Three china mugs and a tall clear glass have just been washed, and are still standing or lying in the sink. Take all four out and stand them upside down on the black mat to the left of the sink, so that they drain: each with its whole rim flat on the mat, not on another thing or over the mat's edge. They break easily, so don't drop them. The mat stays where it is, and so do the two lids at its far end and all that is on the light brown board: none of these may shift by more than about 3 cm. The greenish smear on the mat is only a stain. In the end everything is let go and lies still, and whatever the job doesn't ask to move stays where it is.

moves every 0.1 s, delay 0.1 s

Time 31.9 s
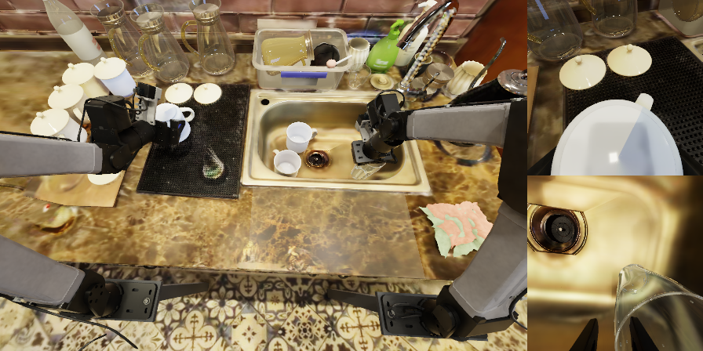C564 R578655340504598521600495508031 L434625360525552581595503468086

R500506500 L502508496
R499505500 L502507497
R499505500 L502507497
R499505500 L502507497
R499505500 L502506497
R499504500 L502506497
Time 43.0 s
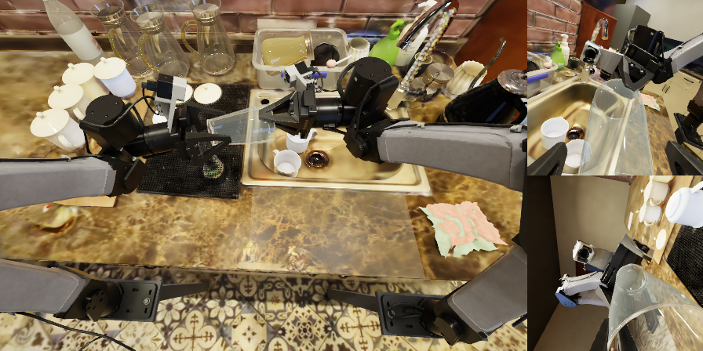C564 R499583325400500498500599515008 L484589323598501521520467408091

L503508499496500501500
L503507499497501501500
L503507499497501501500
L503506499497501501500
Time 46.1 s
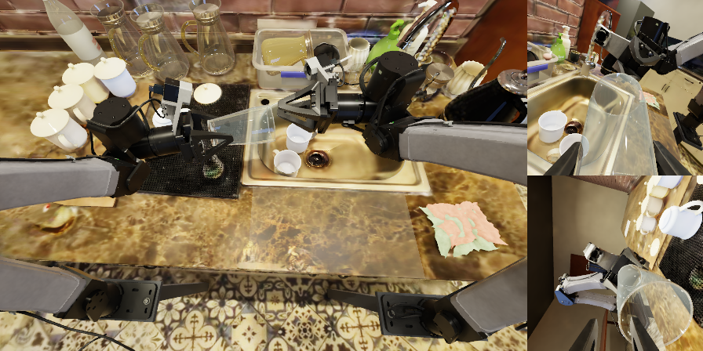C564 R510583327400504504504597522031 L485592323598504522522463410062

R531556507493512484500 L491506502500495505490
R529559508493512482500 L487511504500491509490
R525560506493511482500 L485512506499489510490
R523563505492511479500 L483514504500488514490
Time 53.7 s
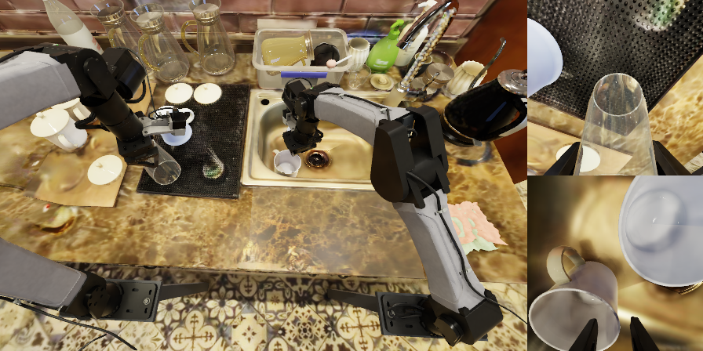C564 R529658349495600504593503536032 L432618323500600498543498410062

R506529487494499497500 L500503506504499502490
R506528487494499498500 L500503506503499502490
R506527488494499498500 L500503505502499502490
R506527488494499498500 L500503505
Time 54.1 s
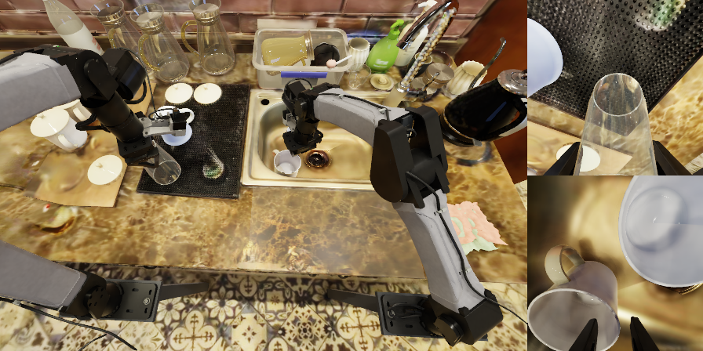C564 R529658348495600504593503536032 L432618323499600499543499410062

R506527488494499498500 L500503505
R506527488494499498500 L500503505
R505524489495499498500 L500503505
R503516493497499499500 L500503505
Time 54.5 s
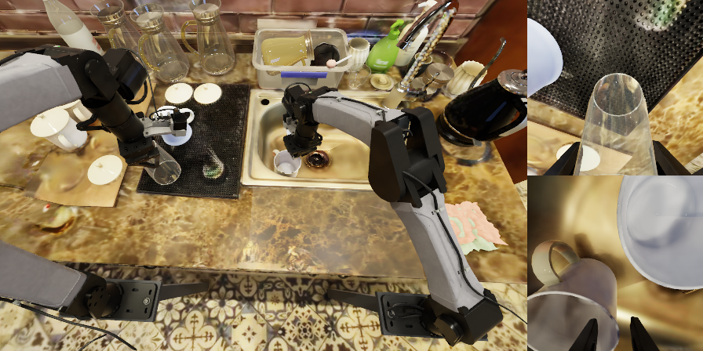C564 R530663346497600501593502536032 L432618323499600499543500410062

R500505500 L500503505
R497497504 L500503505
R497496505 L500503505
R498497504 L500503505
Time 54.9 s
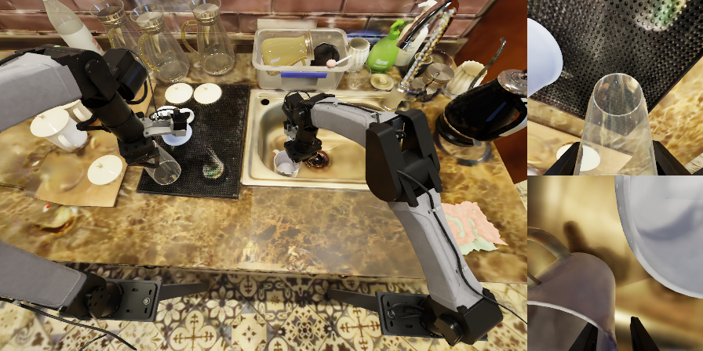C564 R531666344499600498593502537032 L432618323498600499543500410062

R499496503 L500503505
R499497502 L500503505
R499497502 L500503505
R499497501 L500502505
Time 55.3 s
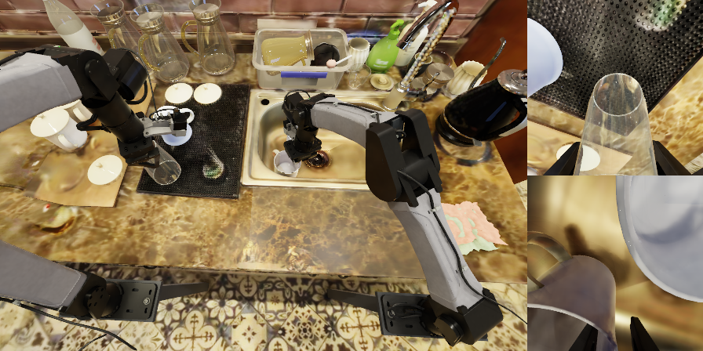C564 R530666345498600499593502537032 L432618323498600499543500410062

R500497501 L500502505
R500497501 L500503505
R500497501 L500503505
R499497501 L500502505
R499497501 L500503505
R500497501 L500502505
R500497501 L500503505
R500497501 L500503505
R499497501500500500468 L500503505502500501530
R499497501500500500468 L500503505502500501530
R500497501500500500487 L499502505502500501526
R500497501500500500493
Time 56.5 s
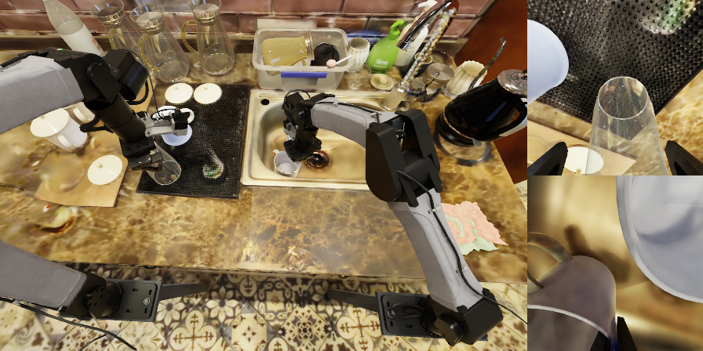C564 R530666345498600499593502537007 L432619325498600502543503410091

R500497501500500500493 L500498497
R499498501500500500493 L500498496
R501493498 L499493491495500500500
R502488496498500499493 L498487485492500501500
R502476495498500500493 L501477489495498498500
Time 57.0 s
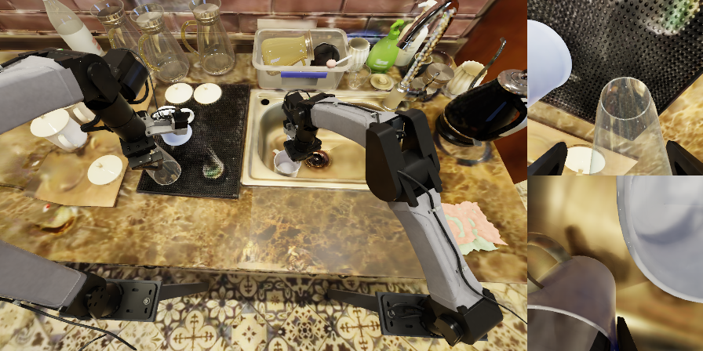C564 R530666345498600499593502537008 L432618324497600501543502410091

R501464495 L505468494499497495500
R495452502503500506493 L509470500503495491500
R488440509508499511493 L513472504507493487500
R483434514511499515493 L515474506508492484500
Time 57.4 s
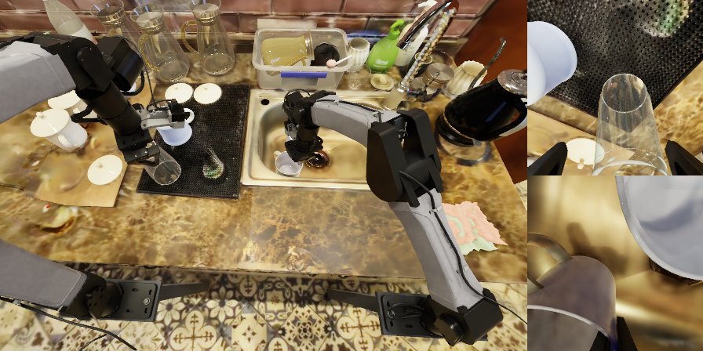C564 R531661344498600497593503537008 L433613325500600502546502411091

R481434511511499518493 L518473507511491481500
R483439508511499520493 L519475509512490479500
R486450506509500519493 L517478508512490479500
R486449507510500521493 L519481507511490477500
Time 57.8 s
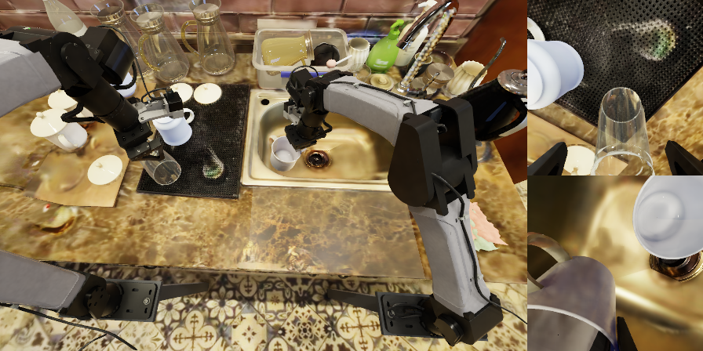C564 R527645345487599504592510538008 L437609326511599509552502415091

R483445511513499524493 L521481507511489475500
R483451511512499521493 L519481508510491478500
R480446513514499524493 L520478510511491476500
R477444514515498526493 L522476512512491474500
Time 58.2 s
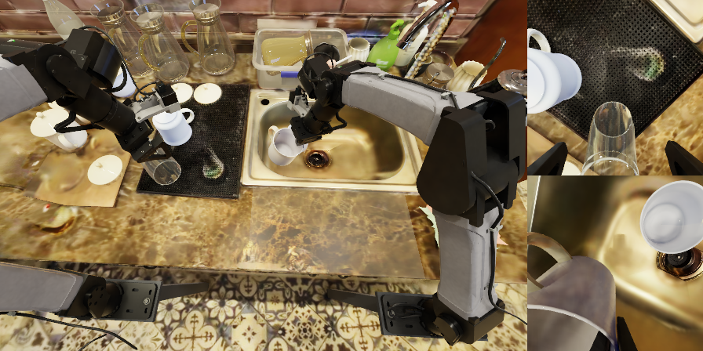C564 R526635345474596509590521538008 L441608327525596516561498421091

R476442512516498529493 L524475511512491471500
R475437514517497531493 L525471512513491470500
R473434516518497532493 L526467514513492468500
R472433517518496533493 L526465515513493467500
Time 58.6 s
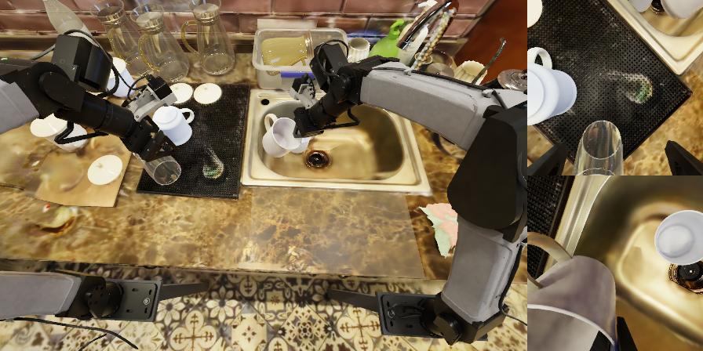C564 R523625345457589516585533541008 L446607328541588525568489427091

R471434516518496534493 L526462516512494467500
R472434514518495534493 L525461515512495466500
R472434513518494534493 L525458515512497466500
R472431513519493534493 L523456514512498466500
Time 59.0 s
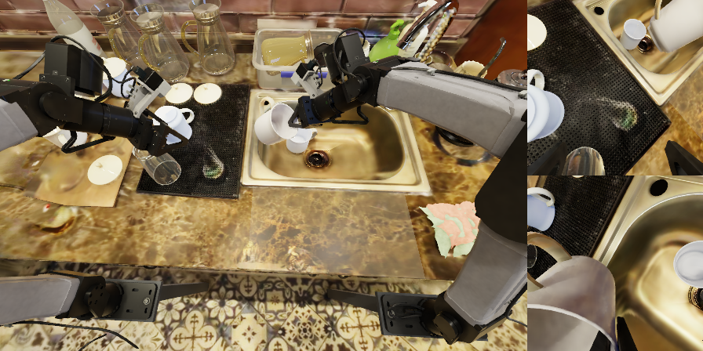C564 R518615347437574523574549546008 L452603331561571535570472434091

R472429513520493535493 L523452514512499466500
R473427511520492535493 L522450512512501466500
R474426510521491535493 L521447511511503466500
R475425508522489534493 L519445510511504466500
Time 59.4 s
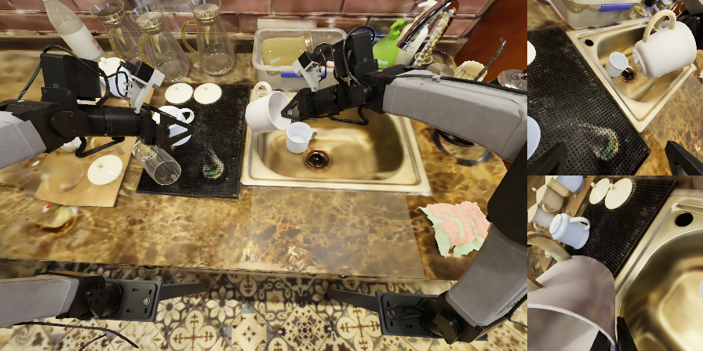C564 R513608349423559526563559551008 L458599334574554539565457437091

R476426506522489533493 L518444508510507466500
R478428503522488532493 L517447506508509467500
R480434501521488530493 L515451504506511469500
R481442499520487528493 L513456501504513471500
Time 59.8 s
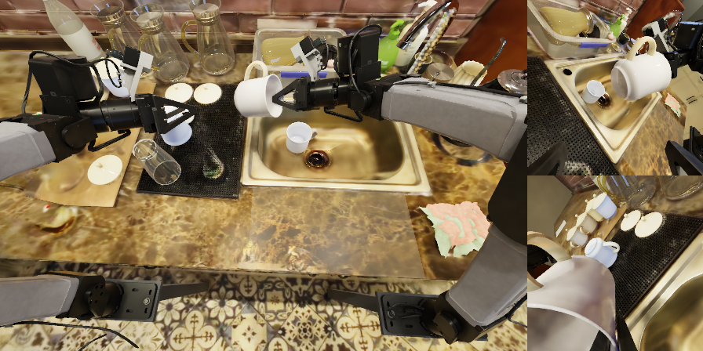C564 R506596352410534527543567561008 L463588338588526540547440436091

R482451498518487526493 L511460498503515474500
R483462496517487524493 L509461495503516477500
R483473495515487521493 L507464492503517480500
R485476494515487520493 L506465490502518483500
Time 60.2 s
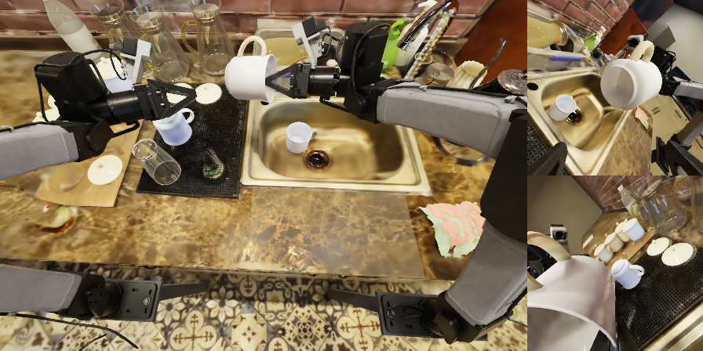C564 R502587354404515523527567569008 L467582340595508532527428436091

R485475493515487520493 L506474492502516487500
R484472491516488519493 L505479496503513490500
R485469491517489517493 L504480497505510493500
R487469491517491515493 L504481498507507496500
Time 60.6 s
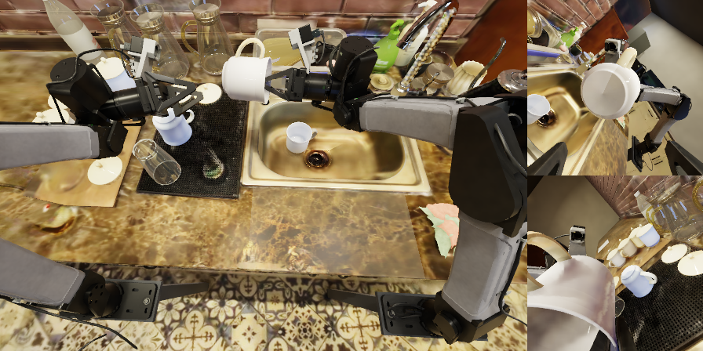C564 R498589354401500515511568572008 L469581341598496520509419441091

R490471492516492513493 L504482499509504498500
R492478493514494511493 L506484500509502498500
R492484494513495509493 L508487502508501499500
R491488495512495509493 L508490503507501499500
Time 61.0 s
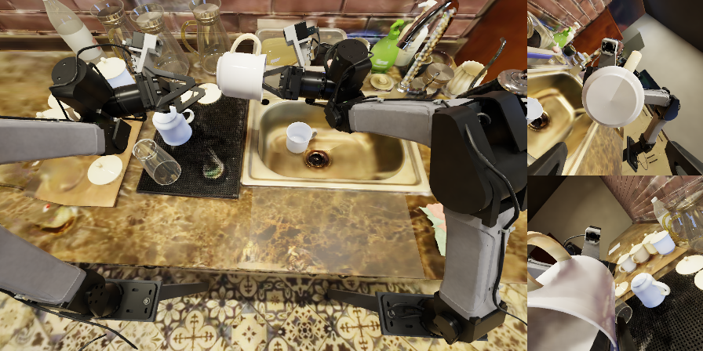C564 R496586354401493510503565576008 L470579341598494518506420441091

R492488495511496508493 L506490504507500499500
R495487495510497507493 L503490505507499499500
R498485494509498506493 L501491504507498499500
R499483495510499506493 L500489504507498499500
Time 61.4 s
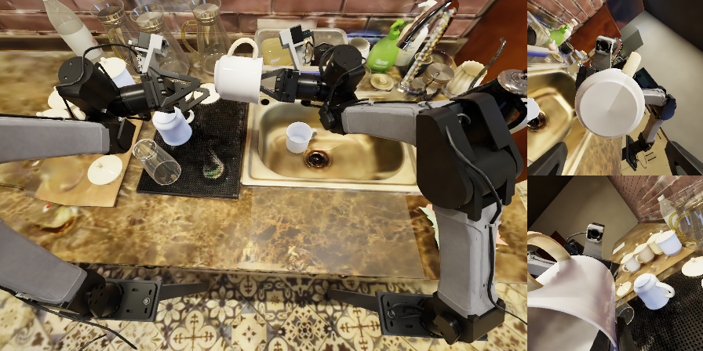C564 R494587353401490506498564577008 L472579341598494517505420441091

R499484496509500506493 L500489504507498499500
R499485496509500506493 L500489503507499499500
R499486497509500505493 L500489503507499499500
R499489497508500504493 L500490503507499499500
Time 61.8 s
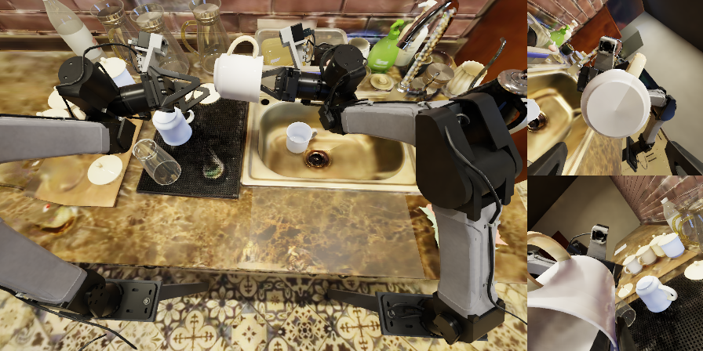C564 R494585353401488505497561579008 L472578342598493517505420440091

R500492498506500503493 L500493502505499499500
R501494499504501502493 L500497501504499500500
R501497500503501501493
hold
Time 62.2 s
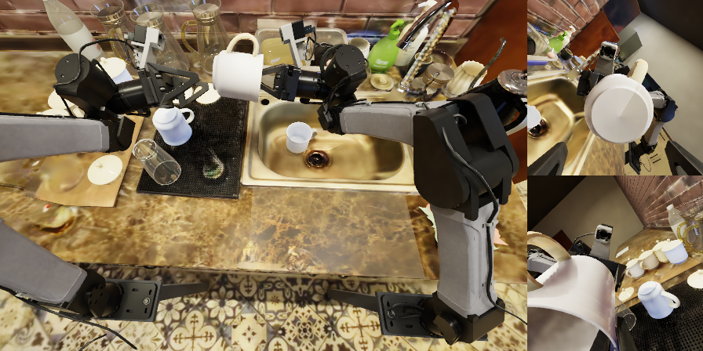C564 R493583352401485504495557582008 L472577342598492518505423437091

hold
hold
hold
L506501504498498500500
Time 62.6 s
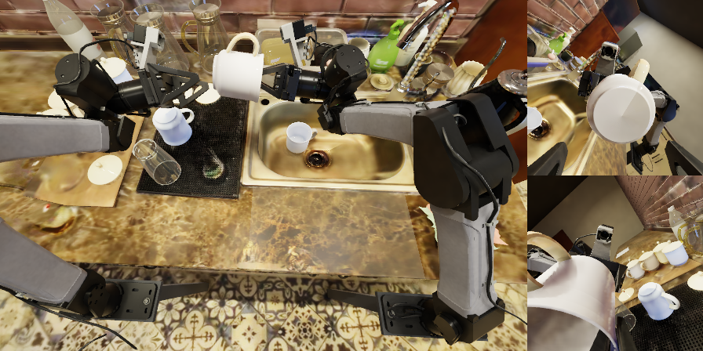C564 R494582352401485504495557582008 L472577342598492518505424435091

R500501501 L513501509497496500500
L522499509497497500500
L525499507497499500500
L523500506497500501500
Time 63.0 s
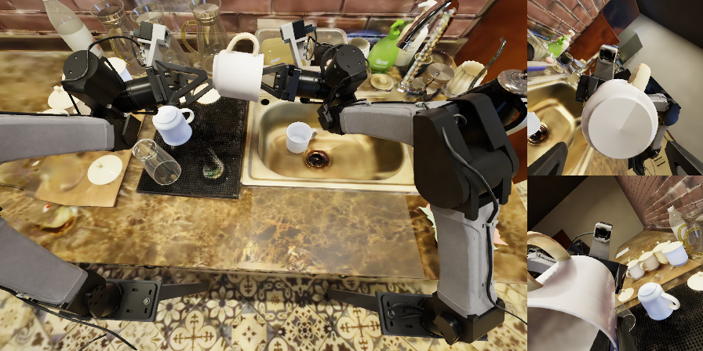C564 R494582352401485504495556582008 L477575343598491519506425434091

L513504505496499501500
L510505505495499501500
L509505505496499501500
L510503504496500501500
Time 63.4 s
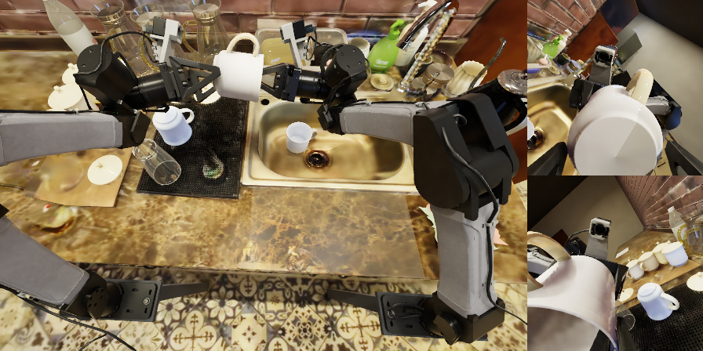C564 R494582352401485504495556583008 L483574344598491518505425434091

L510503503497500501500
L509503502497500501500
L509504502
R500500500 L509503502
